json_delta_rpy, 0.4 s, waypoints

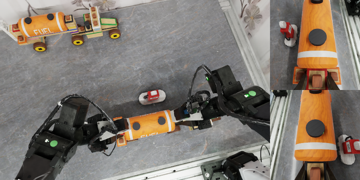R 206 -148 128, -1 71 -71, 100 -1 -2, 31. L 211 52 130, -4 -70 -72, -100 3 2, 31. Camera 162 7 759, 26 -6 -96, -22 -98 0

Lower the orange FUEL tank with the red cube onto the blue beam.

{"right": {"position": {"x": 2.5, "y": 0.1, "z": 5.0}, "rotation": {"roll": -0.5, "pitch": -0.5, "yaw": 0.0}, "grip": 0.00}, "left": {"position": {"x": 1.4, "y": -1.1, "z": 3.3}, "rotation": {"roll": -0.5, "pitch": -0.5, "yaw": 0.0}, "grip": 0.00}}
